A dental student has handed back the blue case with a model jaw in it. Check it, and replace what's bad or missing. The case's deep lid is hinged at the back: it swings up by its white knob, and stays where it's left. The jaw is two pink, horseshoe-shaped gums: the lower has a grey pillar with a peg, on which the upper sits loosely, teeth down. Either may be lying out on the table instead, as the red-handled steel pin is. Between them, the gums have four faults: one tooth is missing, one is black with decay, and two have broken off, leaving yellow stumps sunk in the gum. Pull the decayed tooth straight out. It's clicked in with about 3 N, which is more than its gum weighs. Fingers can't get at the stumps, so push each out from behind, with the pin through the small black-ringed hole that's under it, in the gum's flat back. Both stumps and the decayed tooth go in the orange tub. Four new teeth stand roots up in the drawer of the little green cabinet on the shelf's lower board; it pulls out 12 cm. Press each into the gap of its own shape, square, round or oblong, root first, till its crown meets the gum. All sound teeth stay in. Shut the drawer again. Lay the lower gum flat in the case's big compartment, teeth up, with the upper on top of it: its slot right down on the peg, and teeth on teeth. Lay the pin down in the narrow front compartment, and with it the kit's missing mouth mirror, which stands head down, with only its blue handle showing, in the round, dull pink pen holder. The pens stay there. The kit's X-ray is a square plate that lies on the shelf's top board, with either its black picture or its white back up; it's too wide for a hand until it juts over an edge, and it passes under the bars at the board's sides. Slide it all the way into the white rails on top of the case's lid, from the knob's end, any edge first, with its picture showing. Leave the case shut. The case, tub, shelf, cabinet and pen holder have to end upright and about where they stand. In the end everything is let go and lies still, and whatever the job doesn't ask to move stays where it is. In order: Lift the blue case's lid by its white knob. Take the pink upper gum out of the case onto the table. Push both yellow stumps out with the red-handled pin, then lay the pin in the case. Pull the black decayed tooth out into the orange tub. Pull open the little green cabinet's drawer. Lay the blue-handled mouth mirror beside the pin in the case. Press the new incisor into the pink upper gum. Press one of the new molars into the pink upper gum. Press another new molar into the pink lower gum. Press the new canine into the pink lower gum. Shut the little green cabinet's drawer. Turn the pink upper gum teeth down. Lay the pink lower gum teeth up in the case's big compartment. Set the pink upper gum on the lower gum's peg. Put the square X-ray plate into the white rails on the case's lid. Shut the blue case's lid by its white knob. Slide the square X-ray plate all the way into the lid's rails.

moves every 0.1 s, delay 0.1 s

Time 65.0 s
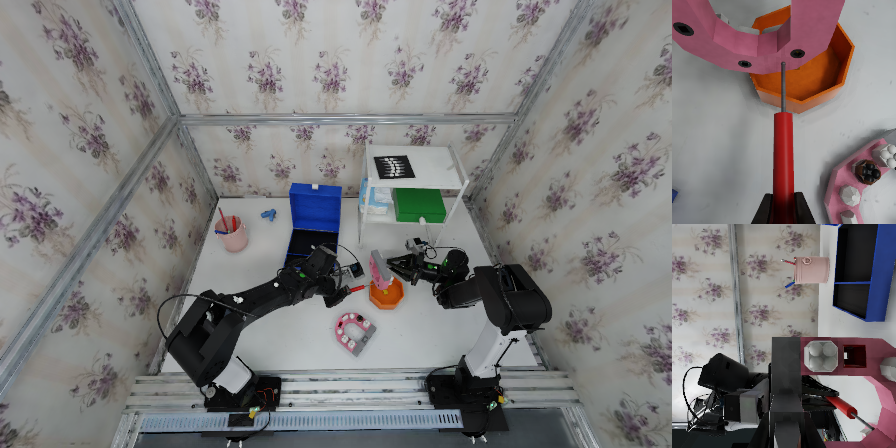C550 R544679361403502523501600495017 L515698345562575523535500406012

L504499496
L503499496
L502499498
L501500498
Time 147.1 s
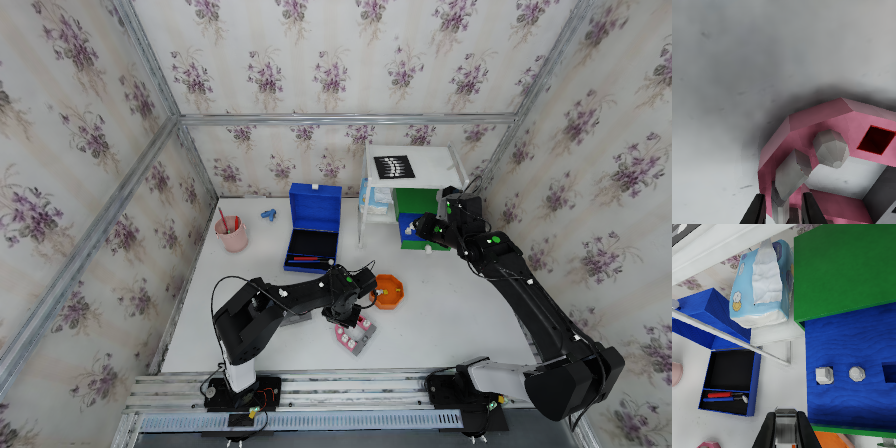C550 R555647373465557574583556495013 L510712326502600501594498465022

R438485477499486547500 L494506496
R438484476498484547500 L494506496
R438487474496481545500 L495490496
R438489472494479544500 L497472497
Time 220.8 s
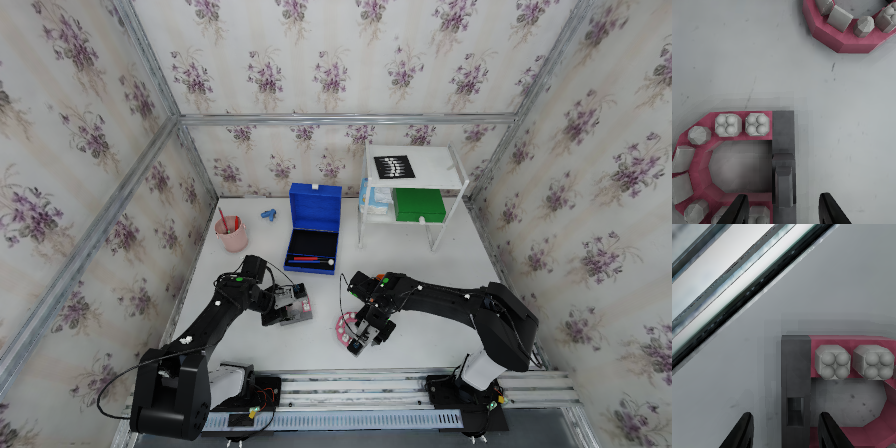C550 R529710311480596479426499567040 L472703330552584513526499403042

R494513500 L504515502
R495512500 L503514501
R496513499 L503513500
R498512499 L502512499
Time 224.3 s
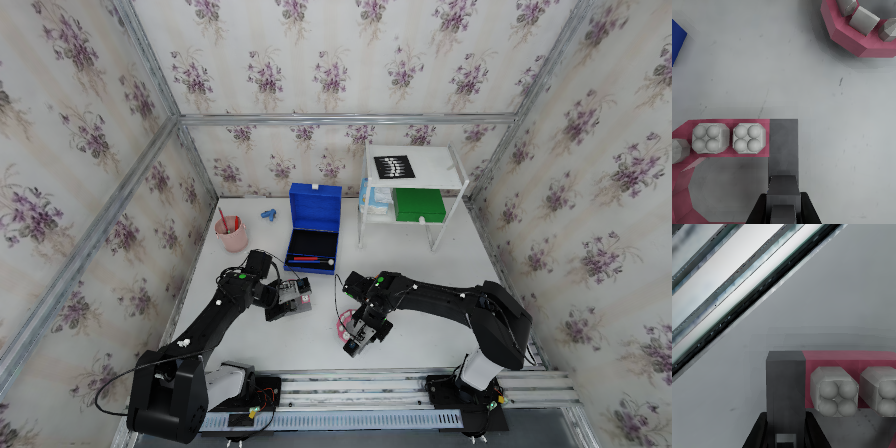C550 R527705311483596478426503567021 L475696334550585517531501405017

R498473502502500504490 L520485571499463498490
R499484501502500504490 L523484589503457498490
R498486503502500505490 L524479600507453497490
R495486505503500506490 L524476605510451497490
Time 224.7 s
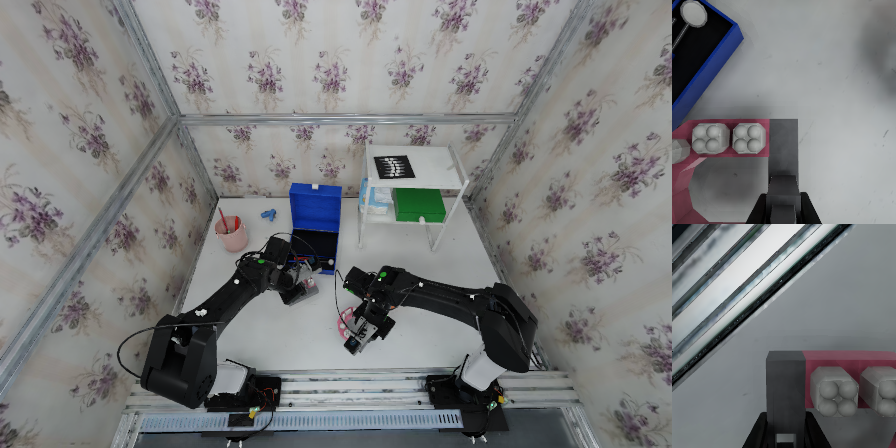C550 R528702310485596476426505567021 L482698352539589525561496421017

R494486505504499507490 L523475605510450497490
R494487505504499506490 L522475603510449497490
R494490504503500505490 L520476601510449497490
R495495503502500503490 L516477590510453497490
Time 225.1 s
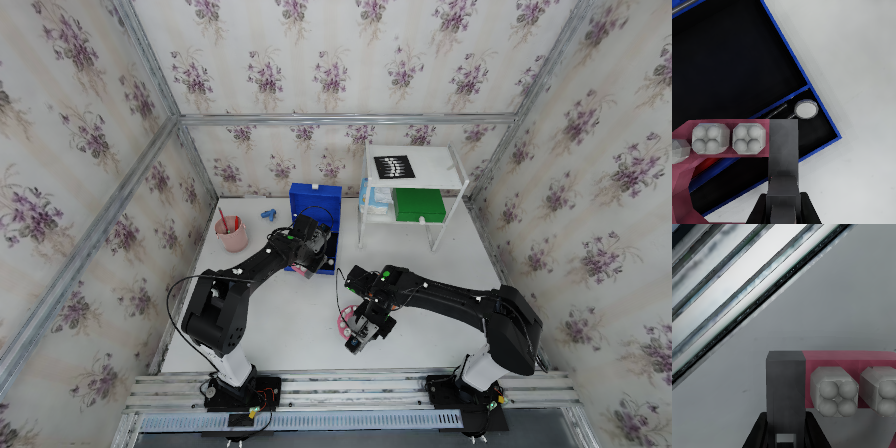C550 R527698311481596479426500567021 L491698380522589541589499454017

R497499502 L511479579508457498490
R498500501 L502491554506467499490
R498501501 L496503534505477500490
L491504516503485501490
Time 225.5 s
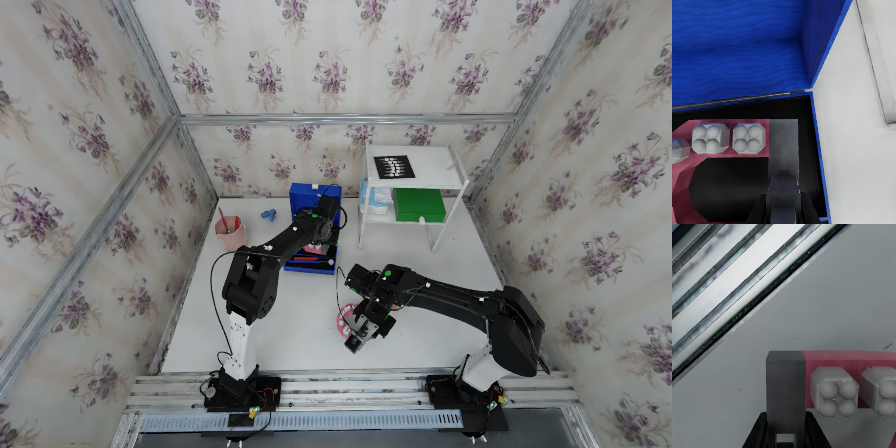C550 R527698311480596480426499567021 L496699399507587549599499486017

L493497513504491501490
L495491512505494500490
L496488512506496500490
L497488512505496500490
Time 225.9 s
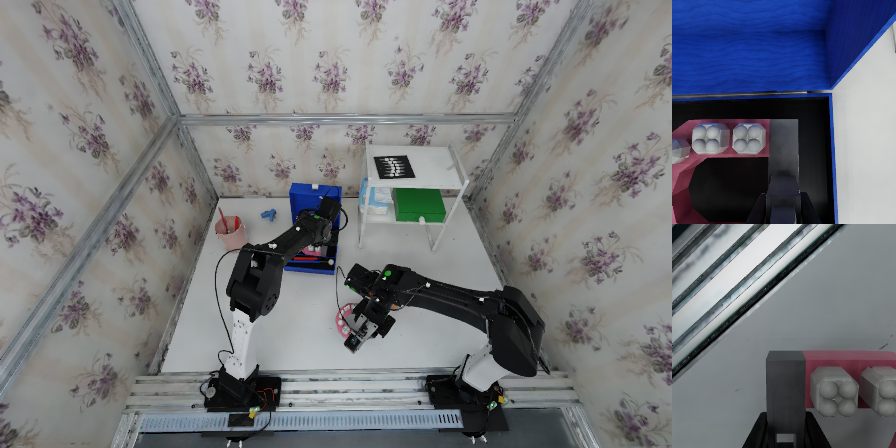C550 R526698311480596480426498567021 L495701399505587548600500490017

L497488512505497500490
L498488511505498500490
L500489510505499500490
L501490508504499500490
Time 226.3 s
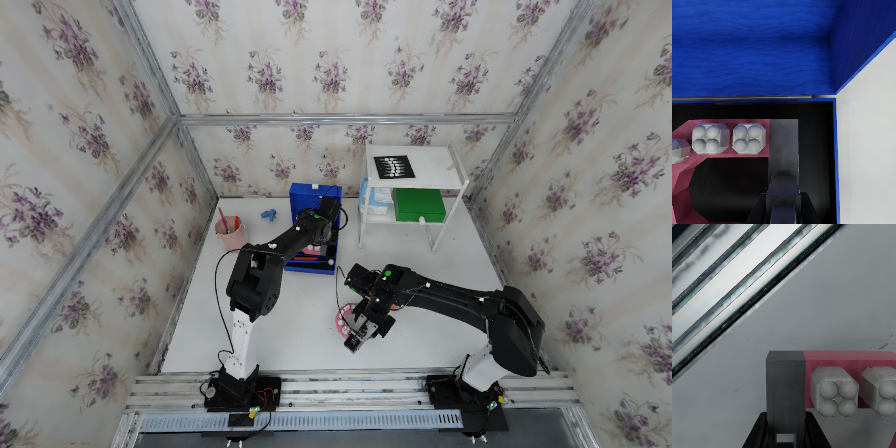C550 R526698311480596480426498567021 L495699400503586550600501492017

L502493505
L501496503
hold
hold
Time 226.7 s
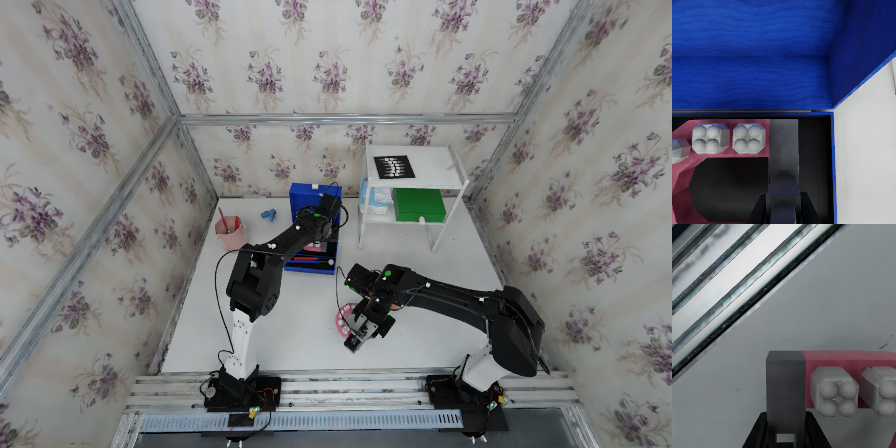C550 R526698311480596480426498567021 L495697402503585553600501493017

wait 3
L501505500
L502510501501500499490
L502513501
L501517500
L499520498
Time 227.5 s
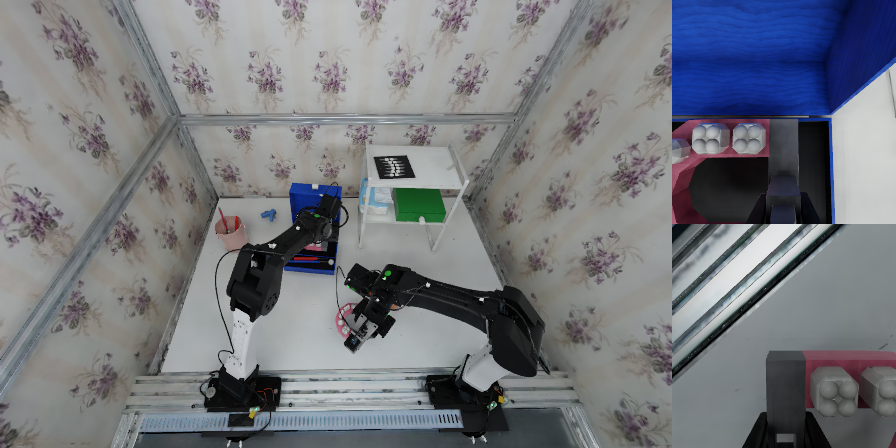C550 R526698311480596480426498567021 L495699403504584555600500493017

L499521497
L499521497
L499519497
L498518497
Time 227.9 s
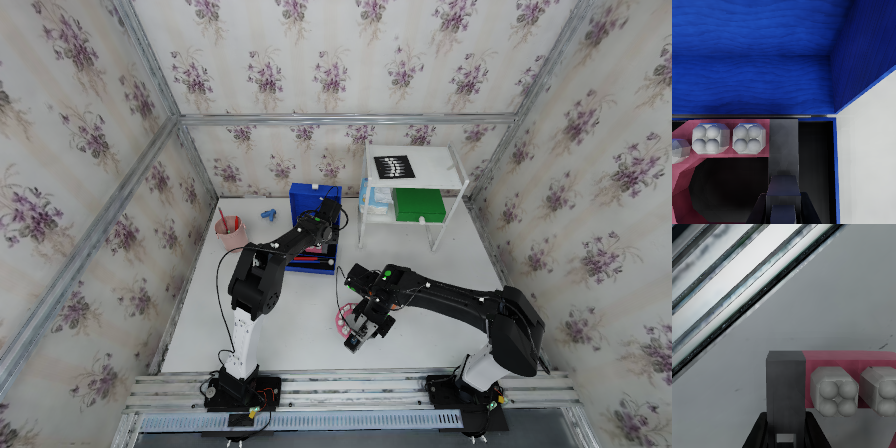C550 R526698311480596480426498567021 L495702404504584554600500493017

L498515496
L498515496
L499517496
L499519496
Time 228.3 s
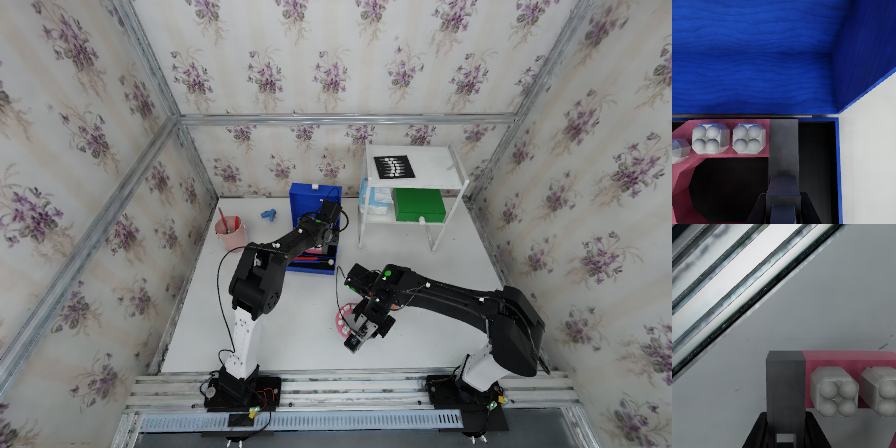C550 R526698311480596480426498567021 L495703403503583555600501494017

L500519495
L501518495
L501515496
L501509496
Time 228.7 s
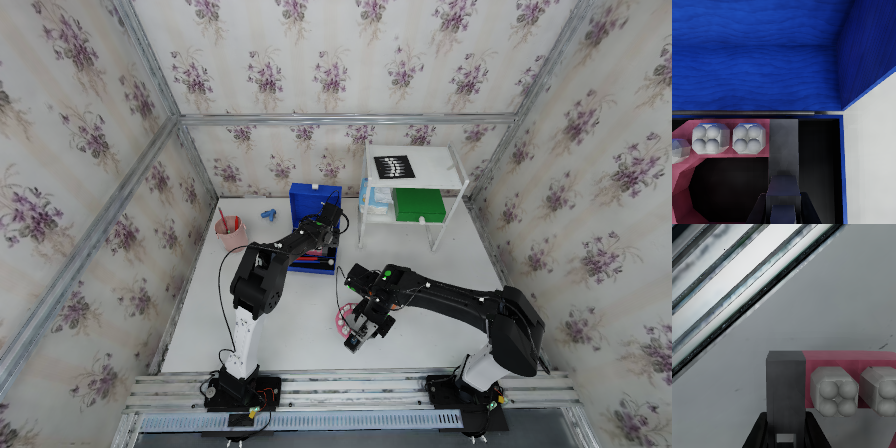C550 R526698311480596480426498567021 L495706403503584555600501494017

L500507496
L500508495
L500507495
L500505497
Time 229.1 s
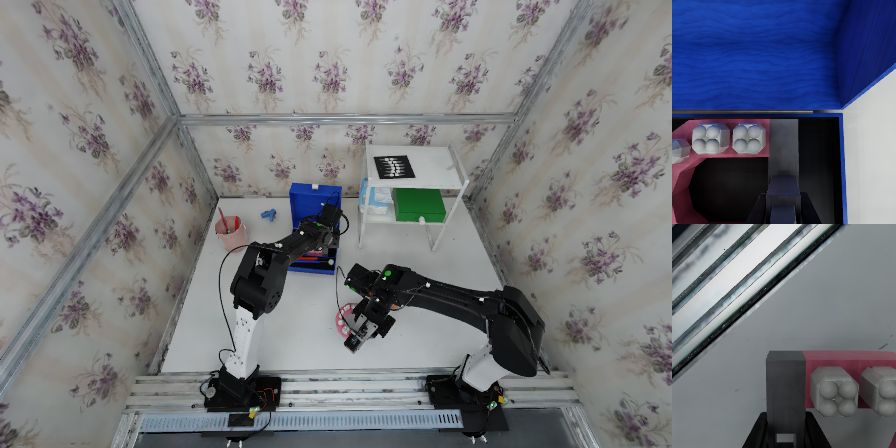C550 R526698311480596480426498567021 L496708403504584554600500493017

L499502499
hold
hold
hold
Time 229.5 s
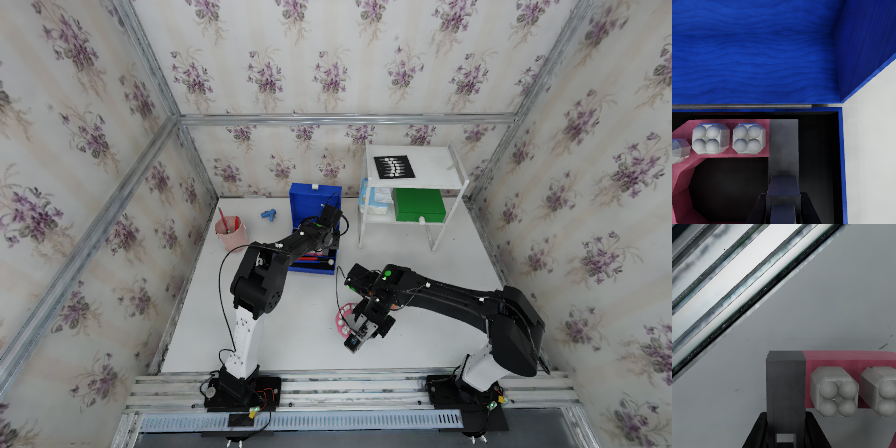C550 R526698311480596480426498568021 L496708402504584554600500492017

hold
R499489510500515504490 L499502500
R498478520500531507490 L499504500
R495468528499544512490 L499503500500500500528
R492461532499551516490 L499502500500500500528
R489461532496552519490 L499502500500500501523
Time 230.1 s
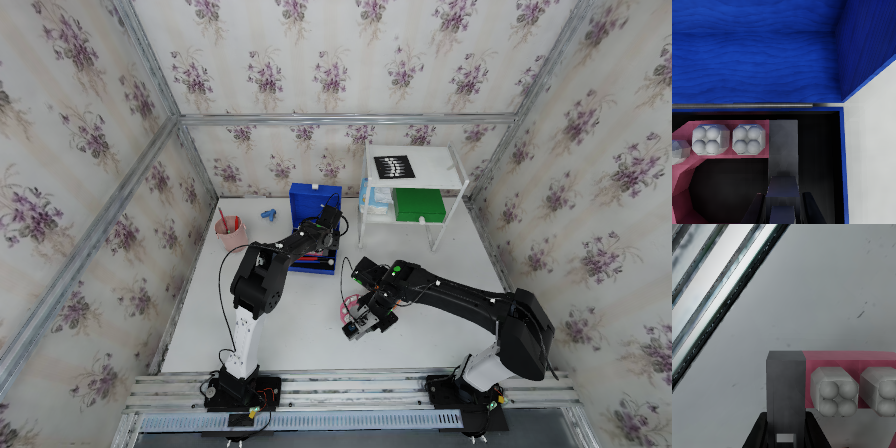C550 R527693317469594490453494588021 L496708403505583555600499493043

R488465531493553520490 L498504497
R487467533491552523490 L497505496
R486466534490552525490 L497505496497500502500
R485465536489550529490 L497490496
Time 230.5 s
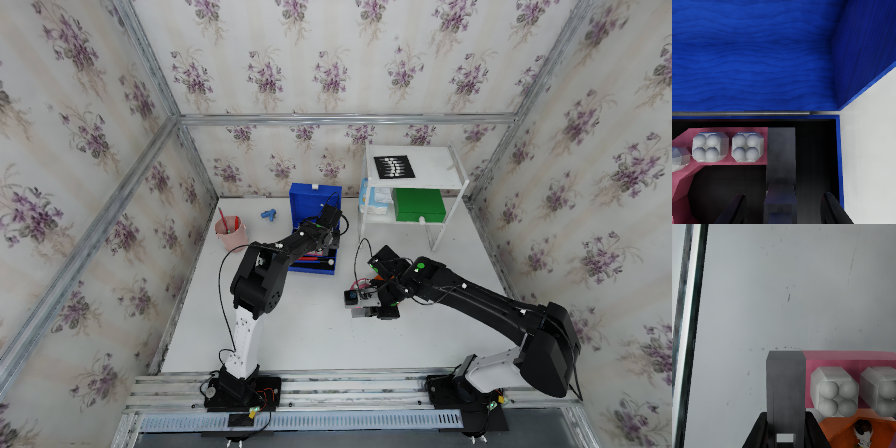C550 R526686325454589503504499600021 L496708403505583555600499493044

R483463538489549531490 L497474496
R482463540488547534490 L499457497499500499500
R482461542488546536490 L501445498501499495500
R482461543487543540490 L502442488503496483500
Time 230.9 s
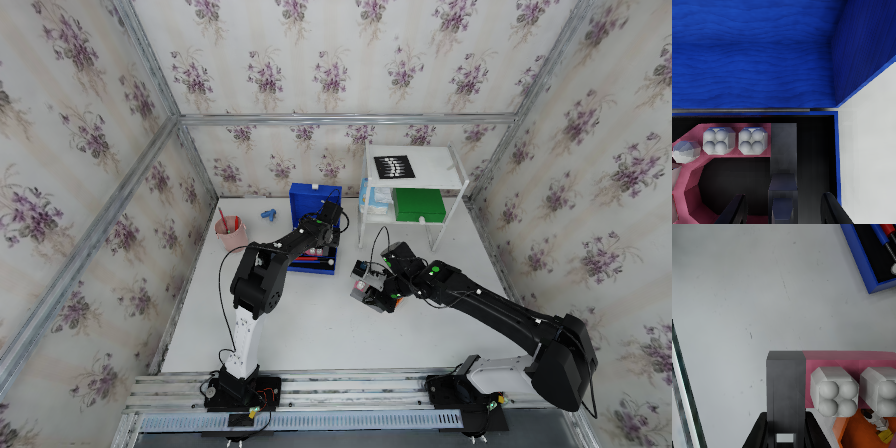C550 R524682333441579518550519585021 L496702403504585553600500493044

R483459544487542542490 L504440480504494471500
R482457545487539545490 L507443473504493461500
R482454545488537547490 L511447473505493455500
R483452546488534549490 L517453476504495452505
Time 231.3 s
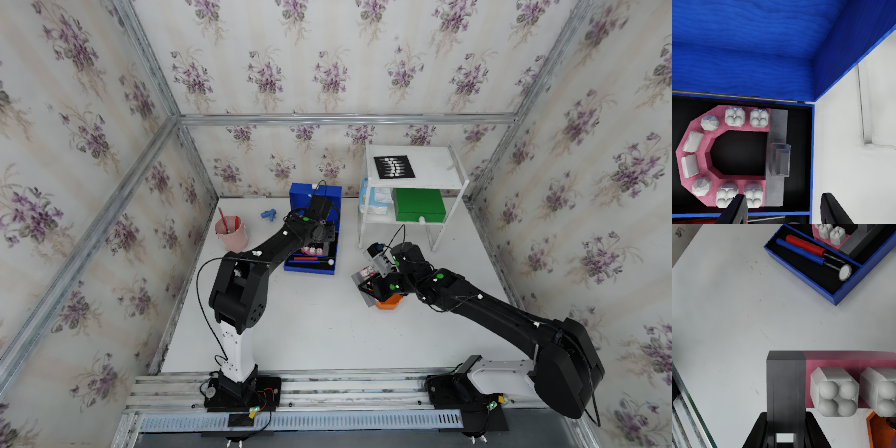C550 R521680345429562534570555546021 L494687394525578557595468502045

R484452547488532551490 L521455476503497450505
R485453547488528552490 L523454477503501450500
R486456546488525553490 L523452476503503449500
R488456542490521551490 L523452475503507450500
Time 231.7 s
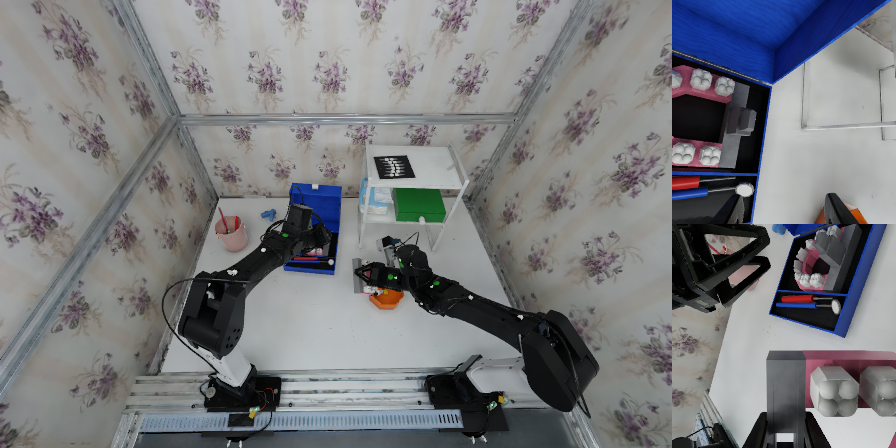C550 R518680356422543546552585509021 L496680385553562558572431508048

R490453539493518550490 L523452473502510451500
R493451536496515548490 L522455470502515453506
R495451534498514546490 L521457467501518454506
R498452525503510535490 L520460463501523458505
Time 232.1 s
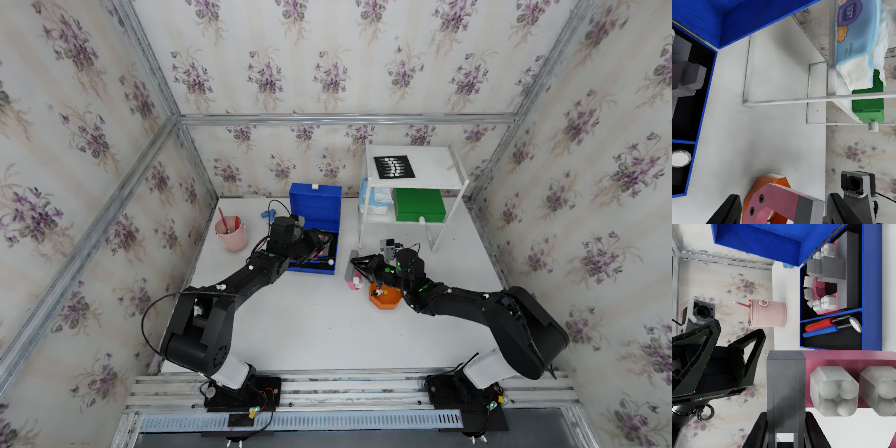C550 R516680364419526553523597488021 L499677378575540553542410509054

R500452516508507526490 L519462461501526461500
R503452510511505518490 L517467461502528467500
R504458509512505513490 L515477462502528472500
R504465508511504510490 L511483470502522482500
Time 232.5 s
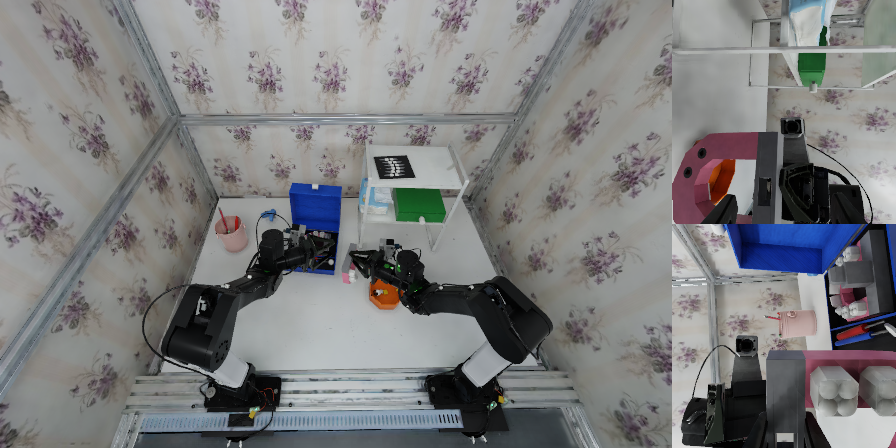C550 R515676367418515556508599485021 L503673368593511534509401510056

R504468507510504509490 L508482478504515489500
R504471506510503508490 L504479486506510494500
R503475504509502506490 L503484490506506496500
R501480502507501504490 L502489493504505497500
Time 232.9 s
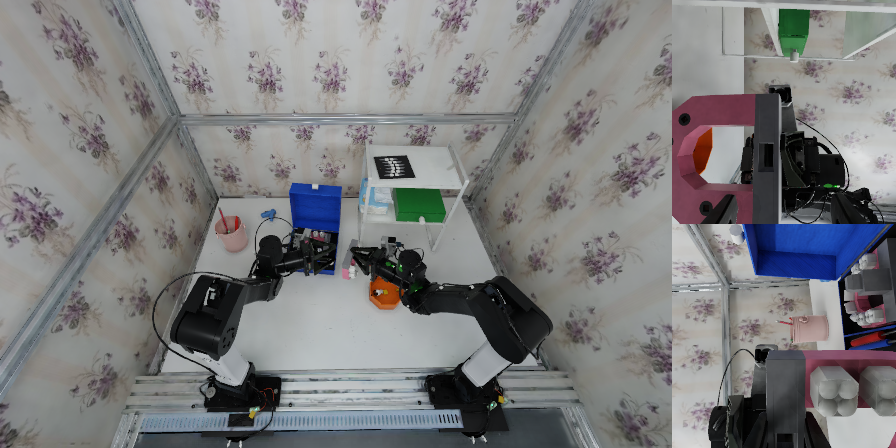C550 R516672368419509558504599489021 L504670365596505527503400507056

R500485500505501503490 L501491494503504498500
R499489499504500502490 L501494495502503499500
R499491499503500501490 L501497497
R499494498 L500498499
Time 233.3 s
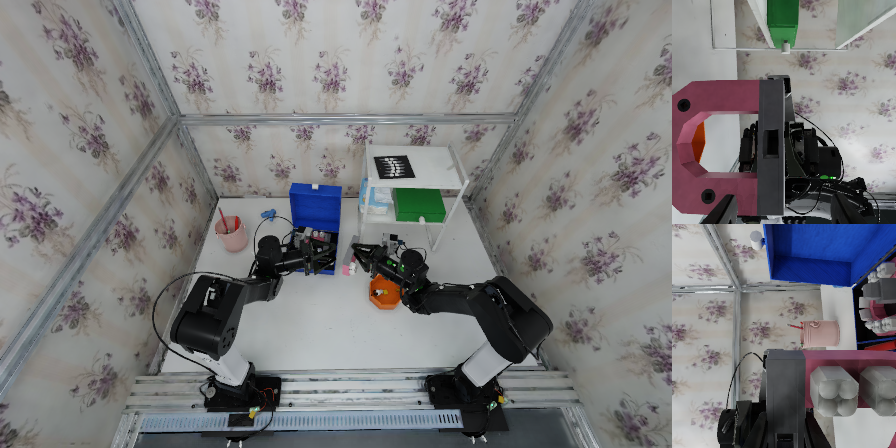C550 R517669369420505560501600493021 L504668364597503524501400505056

R499496499
hold
hold
hold
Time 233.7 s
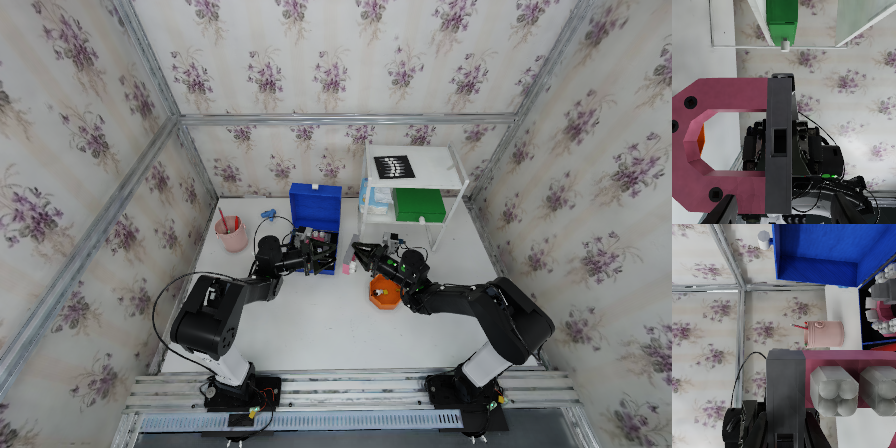C550 R517668369420504560501600494021 L504668364597502524501400505056

hold
L506500503
L513502506500500498500
L518503509
L520504511500499498500
L515503510
L513501510
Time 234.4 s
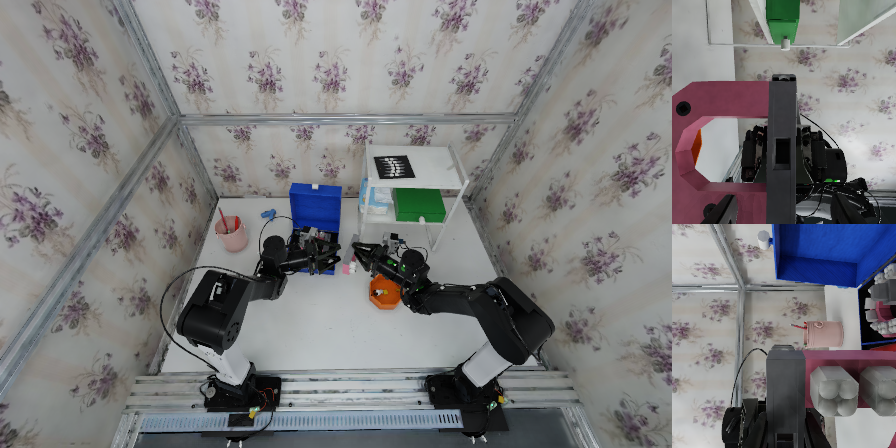C550 R517668369420505560501600494021 L509669365597501523500400505056

L512501510
L511502509
L511503508
L511503508
